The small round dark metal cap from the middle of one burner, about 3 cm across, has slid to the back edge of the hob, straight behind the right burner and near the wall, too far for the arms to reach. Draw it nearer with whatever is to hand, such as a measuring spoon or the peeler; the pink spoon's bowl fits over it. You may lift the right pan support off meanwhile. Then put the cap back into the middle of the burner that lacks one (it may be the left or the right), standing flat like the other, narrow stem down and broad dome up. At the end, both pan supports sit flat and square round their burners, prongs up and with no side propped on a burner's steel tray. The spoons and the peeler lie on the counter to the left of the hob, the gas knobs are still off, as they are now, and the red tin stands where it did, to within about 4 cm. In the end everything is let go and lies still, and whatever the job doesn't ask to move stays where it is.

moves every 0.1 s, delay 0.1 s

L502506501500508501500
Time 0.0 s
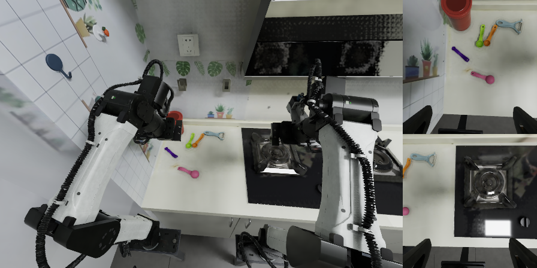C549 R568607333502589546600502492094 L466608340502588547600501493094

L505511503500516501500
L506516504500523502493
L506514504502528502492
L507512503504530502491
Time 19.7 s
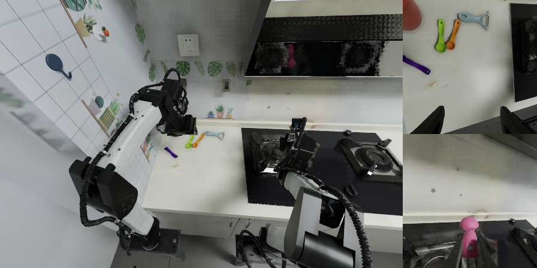C549 R595628361542512590588471463018 L484624355531591529594474479065

R540520504496516514490 L469486514521503512500
R542521504496516514490 L471486513520503511500
R544521506495516513490 L471487511519502511500
R546522506495515513490 L477488509515501508500
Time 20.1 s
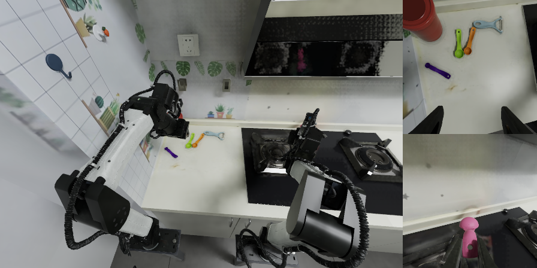C549 R610629365555518582583483447018 L474624356521589541595490472067

R545523505495514512490 L483489507512501506500
R545525504495514512490 L488492506509501504500
R545526505495513512490 L491492506508500503500
R544527506496512511490 L493489508508499502500
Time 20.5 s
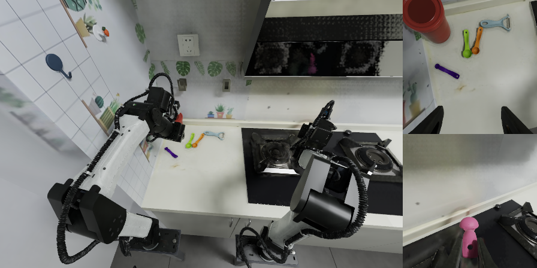C549 R623629368562522575578489438018 L471625355518588544595496469067

R544527506496511510490 L494487509509499501500
R542530509495509509490 L494486509509499501500
R540532512495506509490 L495486509508498501500
R537533514495504508490 L495486509508498501500
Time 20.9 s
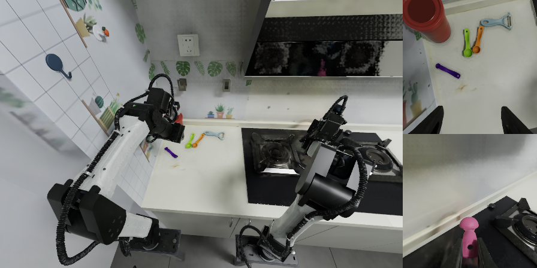C549 R639632373568526569572495431018 L470626355517588544595498468067

R536536513495503507490 L495487509508498500500
R535539513495503506490 L495487509508498500500
R535539514496503505490 L495486509508498500500
R523534509496501505490 L495487509508498500500
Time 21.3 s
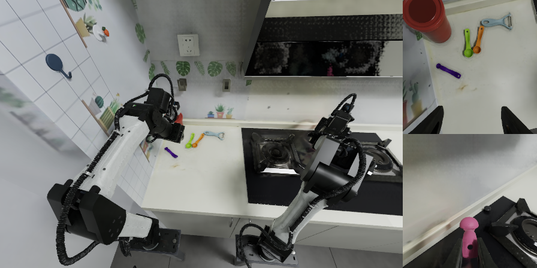C549 R652636378571528565568496427018 L470626355517588545595498468067

R521531508496501504490 L495487509508498500500
R520528508497500503490 L495487509508498500500
R522527511497500503490 L495487508508498500500
R519530509496500503490 L495487508508498500500
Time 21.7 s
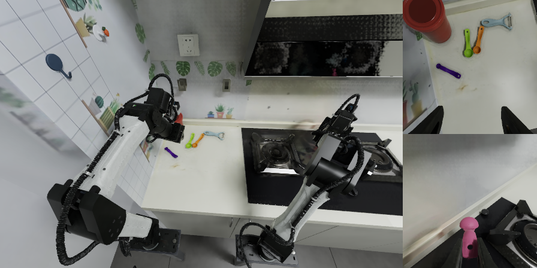C549 R660639382573527563566497425018 L470625355517588545595498468067

R516530506496500503490 L496488507507499500500
R509528504496499503490 L497491506505499500500
R506524504496499503490 L497492506505499500500
R505520504496499503490 L497492506505499500500
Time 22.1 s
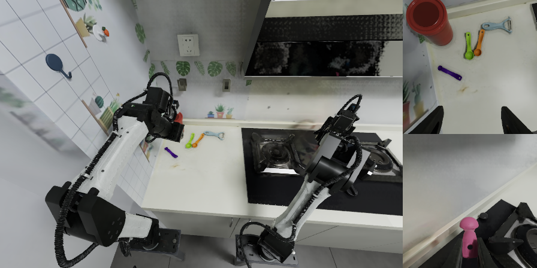C549 R665641384574527562565497424018 L469624355517587547595498469067

R505517505497499502490 L497492506505499500500
R505518505497499502490 L497492506505499500500
R505521505497499502490 L497492506505499500500
R505522505497499502490 L497493505504499501500
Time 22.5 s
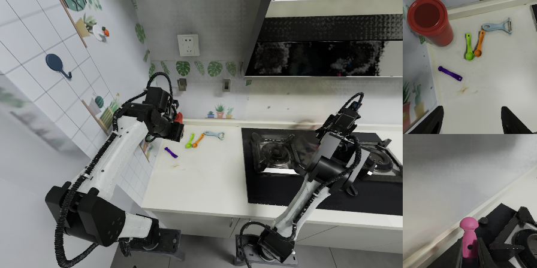C549 R667639385574524563565497424018 L469624356517586548595499469067

R504522504496499503490 L498495503503499501500
R502522502496499503490 L499497502
R501522501496499503490 L499498501
R501524500495499503490 L500498501
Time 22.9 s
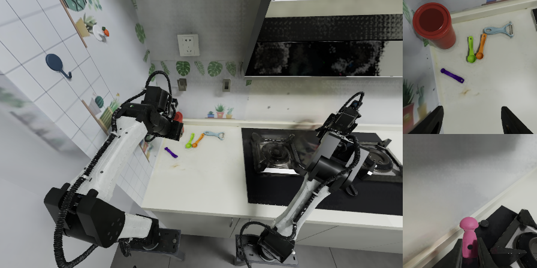C549 R668638387574523563565497424018 L469623357516585550595500470067

R500525500495499504490 L500498500
R500525500495499504490
R500525500495499504490
R500525500495499503490
R501525500495499503490
R501523500496499503490
R500519500496499503490
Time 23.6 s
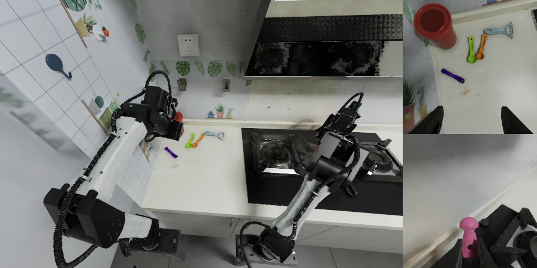C549 R668640387574524563565497424018 L469623357516585551595500470067

R500517499496499503490
R500517500497499502490
R500516500497499502490
R500516500497499502490
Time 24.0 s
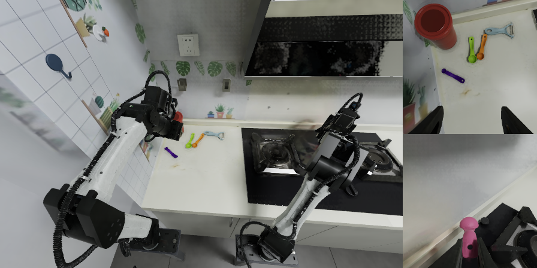C549 R668641387574525562565497424018 L468623357516585551595501470067

R500515500497499502490
R500515500497499502490
R500515500497499502490
R500515500497499502490
R500515500497499502490
R500515500497499502490
R500512499498499502490
R500507499
R500502499
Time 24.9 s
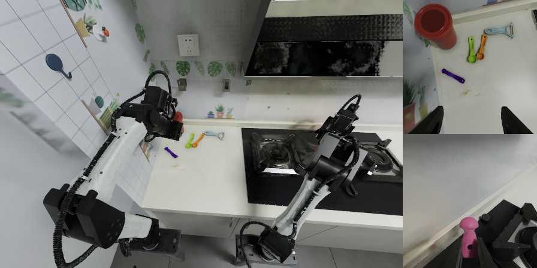C549 R668644387573527562565497424018 L468623357516585551595501470067

hold
hold
R513507501499499500490
R526514503498499501490
R537519504
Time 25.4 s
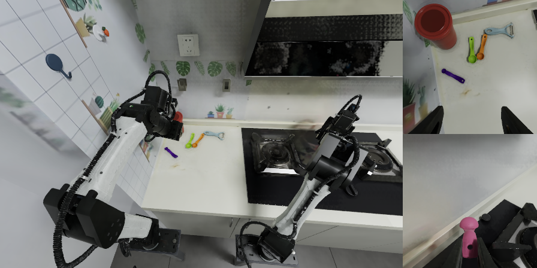C549 R669645387573527563566497425018 L468623357516585551595501470067

R540522502497501502490
R526516502497500502490
R524513504498499502490
R526512506498499501490
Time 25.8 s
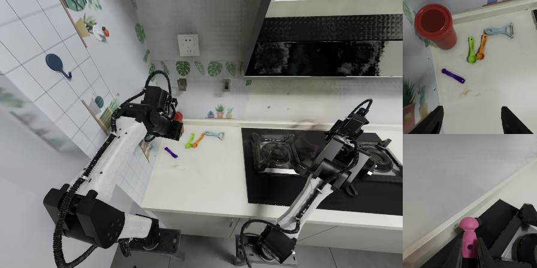C549 R682651387574530561564498423018 L468623357516585551595501470067

R522509507
R522515503
R521518501498500501490
R518512504501500498490
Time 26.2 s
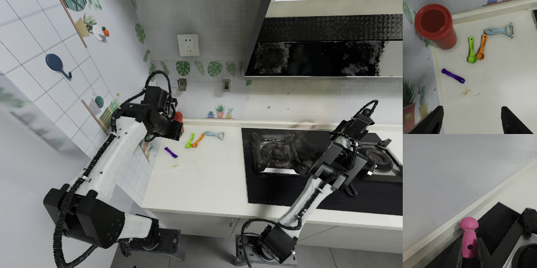C549 R691654389574529561564498423018 L468623357516585551595501470067

R512509504503501495490
R504519502501500497490
R500525501500500498490
R500494500502501496490
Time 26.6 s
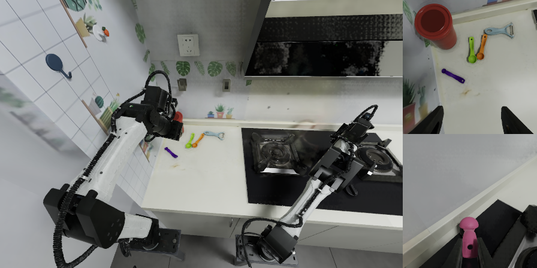C549 R694660389574529561564499423018 L468623357516585551595501470067

R499467499504501495490
R492463495507504497490
R485461490510508499490
R472462489511511503490
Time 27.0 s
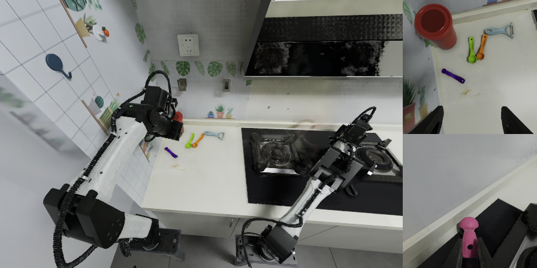C549 R694661389574528561564499423018 L468623357516585551595501470067

R465464489511514505490
R456466494511514506490
R452467497511513506490
R453468497511512504490
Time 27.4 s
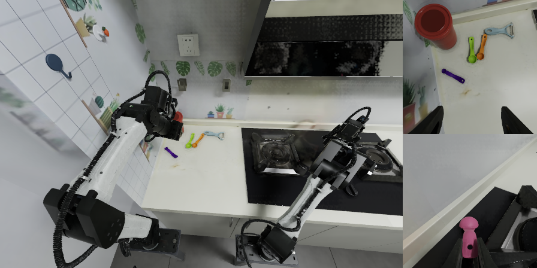C549 R683660385577533555556507417018 L468623357516585551595501470067

R455469495510512502490
R466470493509511500490
R465470492508509499490
R463471490507508498490
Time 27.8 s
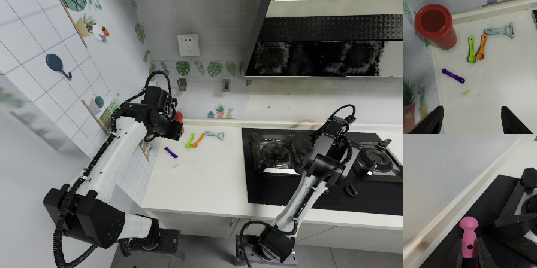C549 R669660385578536551550513414018 L468623357516585551595501470067

R465471490506507497490
R464472486503503494490
R463474481501501492490
R471474480500501492490
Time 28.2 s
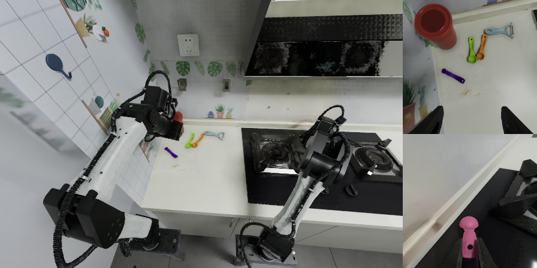C549 R657660383578537550549513414018 L468623357516585551595501470067

R472475479499500491490
R469477477498499491490
R472477477499499491490
R470478477497498492490
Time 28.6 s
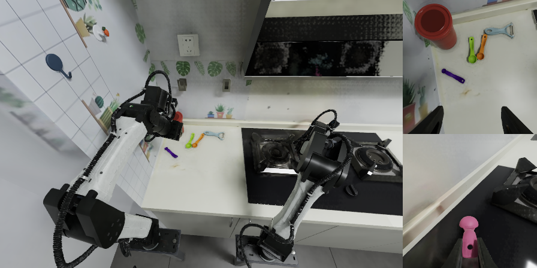C549 R649660378578537551552509415018 L468623357516585551595501470067

R468479476496496492490
R473479479497497492490
R483464490499494493490
R494448500501491493490
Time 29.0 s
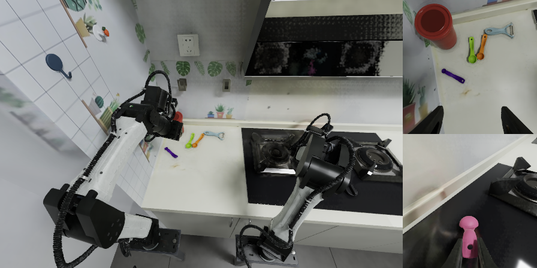C549 R639660371576538553556502417018 L468623357516585551595501470067

R478439498504486492490
R460437495506482490490
R451446488506482491490
R451460486505483492490
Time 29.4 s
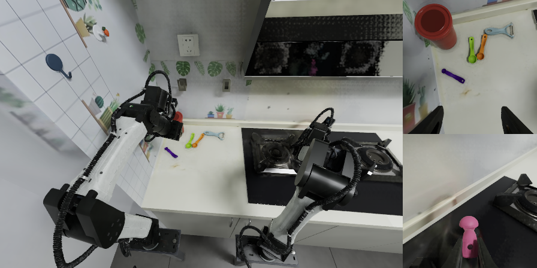C549 R634647370571533562566500425018 L468623357516585551595501470067

R451464490506484493490
R450467491506485494490
R449468491506487494490
R450470491506488495490
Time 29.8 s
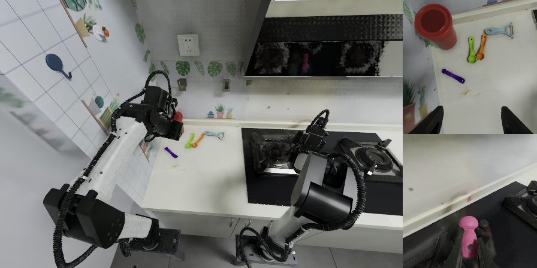C549 R620641366562530572576499435018 L468623357516585551595501470067

R451476490507491496490
R451480488507495497490
R458484489507498497490
R460484490508499498490
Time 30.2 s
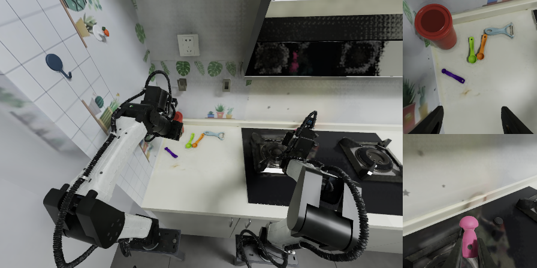C549 R604637365553527580584499445018 L468623357516585551595501470067

R464485489508500498490
R462486489508500499490
R460485490509500499490
R461485490509500499490
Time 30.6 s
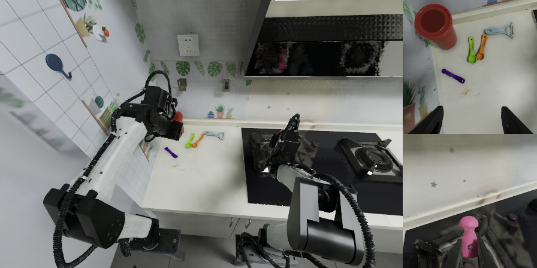C549 R591638365548526584587499451018 L468623357516585551595501470067

R462485489509501500490
R463485489509501500490
R463485489510501501490
R464486489510501501490
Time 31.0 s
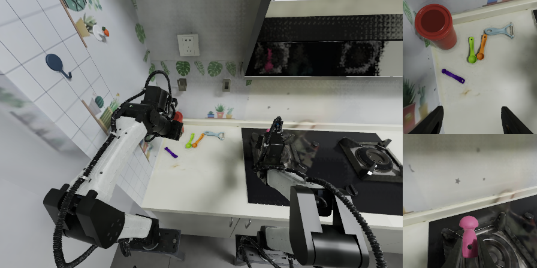C549 R576638366542525587590498457018 L468622357516585551595501470067

R465489489509501501490
R466489489509501502490
R466492490508501502490
R481493490507503502490
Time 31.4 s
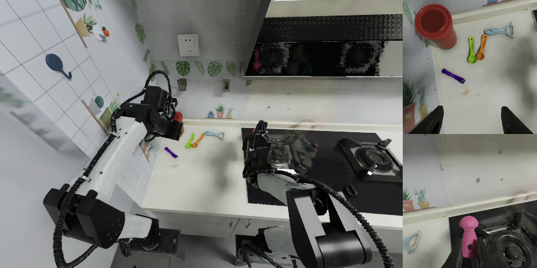C549 R559637366534521591594499465018 L468622357516585551595501470067

R481499490507503502490
R477504489507503503490
R467508489506501503490
R466510488507501504490
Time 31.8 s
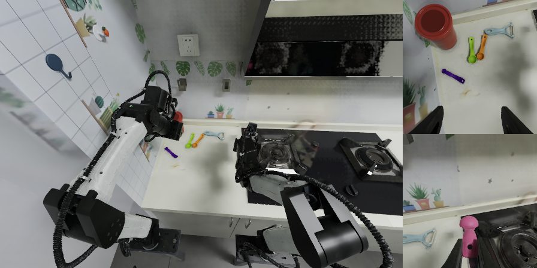C549 R550637366532519593595501468018 L468622357516585551595501470067

R470510488509502505490
R474512488509503505490
R476514488508502504490
R479513489507502504490
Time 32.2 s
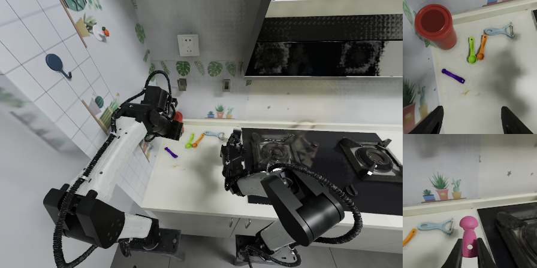C549 R534645364524517595597501475018 L468622357516585551595501470067

R482512489506502503490
R486510489505502503490
R494503490505503503490
R499503491504503503490
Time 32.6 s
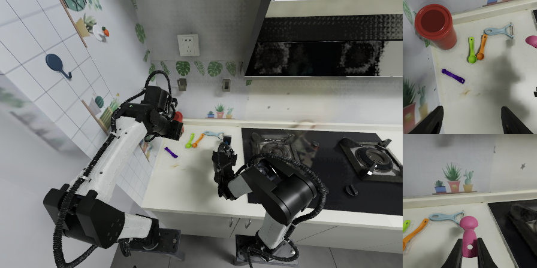C549 R525652363521516597598501479018 L468622357516585551595501470067

R502504492502503502490
R501509492500503501490
R501509491500503500490
R501508492500503500490
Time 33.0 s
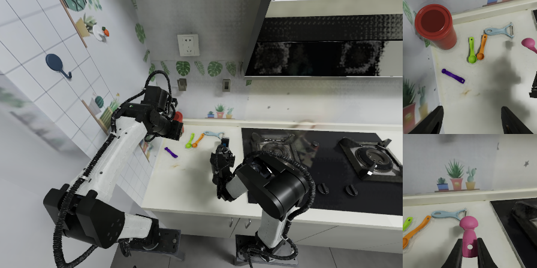C549 R523654363520516597598500480018 L468622357516585551595501470067

R502506492500503500490
R502504493
R501504493500503500490
R502504493
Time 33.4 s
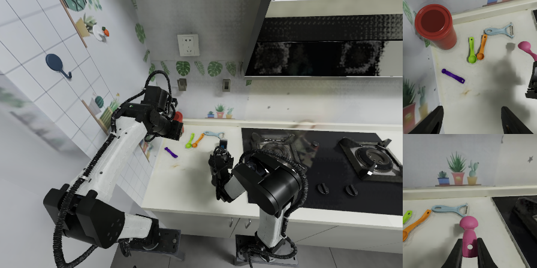C549 R522658362519519596598498481018 L468622357516585551595501470067

R503500494501503501490
R504499494502503501490
R504497494502504502490
R505497494502504502490
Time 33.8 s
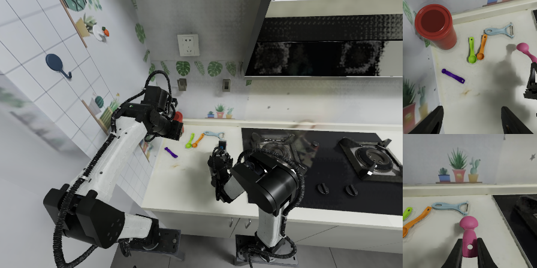C549 R522659362519519596598497481018 L468622357516585551595501470067

R505496495502504502490
R505497495502504501490
R505497495502504501490
R505496495502504501490
R505496495502504501490
R505496495502504501490
R505496495502503501490
R505496495502504501490
R504496495502503502490
R504496495502503502490
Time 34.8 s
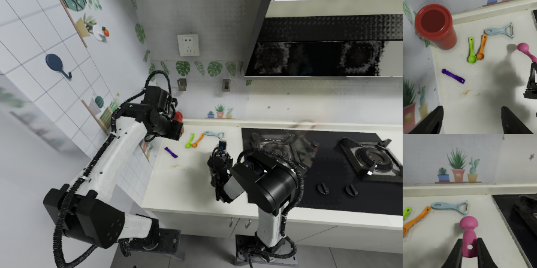C549 R522659362520519596598497480018 L468622357516585551595501470067

R503497495502502502490
R503497495502502501490
R503497495502502501490
R503497495502502501490
R504497495
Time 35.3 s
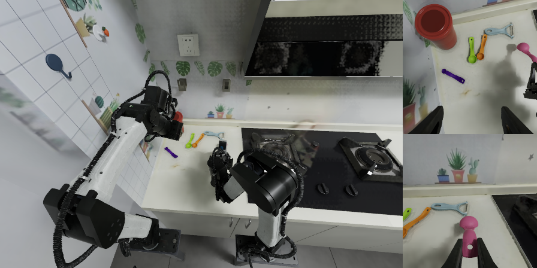C549 R522659362520519596598498480018 L468622357516585551595501470067

R504498495
R504498495
R504498495
R504498495
R504498495
R504499495
R506509492500504501490
R508519489499506502490
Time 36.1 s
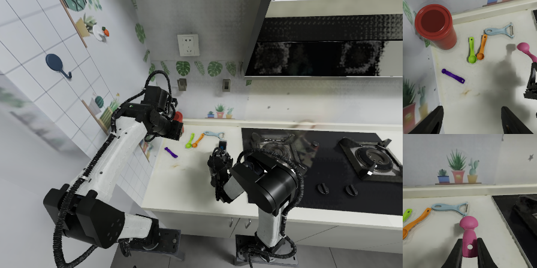C549 R522659362520519596598498480018 L468622357516585551595501470067

R507523490500505501490
R507520491502504501490
R507514492505503500506
R507512492505503498500
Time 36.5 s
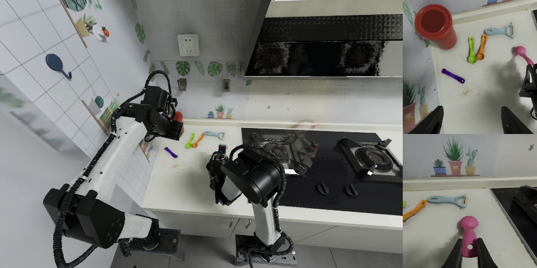C549 R522665361522519596597498478018 L468622357516585551595501470067

R506509491503502497527
R506507491500501496526
R506502492500501497515
R505498494
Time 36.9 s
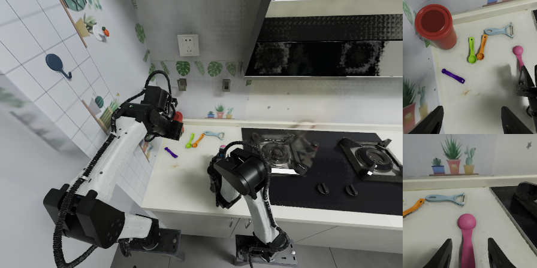C549 R523669361523516596597499477043 L468622357516585551595501470067

R505499494
R505500493499502497500
R506492487494502495500
R507483481489502493500
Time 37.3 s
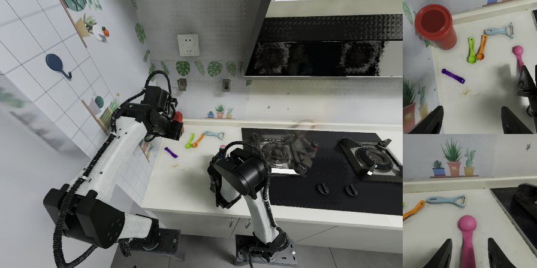C549 R523668361523515596597500477043 L468622357516585551595501470067

R514463489489502498500
R522452500491503504500
R535473507489506504509
R541495512486507504509
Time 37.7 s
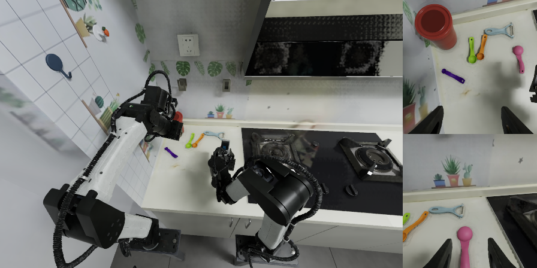C549 R526652360525519595597501475045 L468622357516585551595501470067

R540509511485506503505
R525510505488502503500
R524500506492502505505
R527493508494503506505
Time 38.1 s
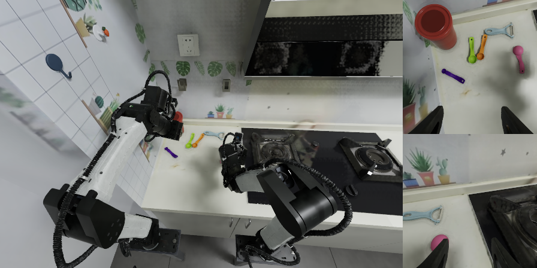C549 R539654364533530590594499466052 L468622357516585551595501470067

R535488512495505507500
R527488509497505506500
R526490506497504506500
R529492505496504506500
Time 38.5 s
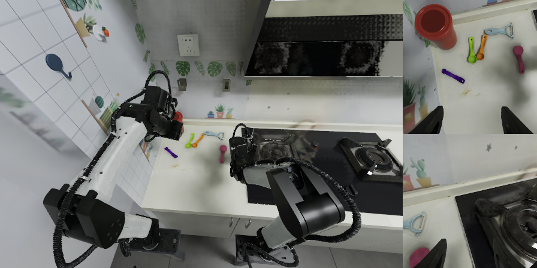C549 R551654368538538584591500459056 L468622357516585551595501470067

R537490507496505506500
R530487505499504505500
R527491503498503504500
R528496501496502503500
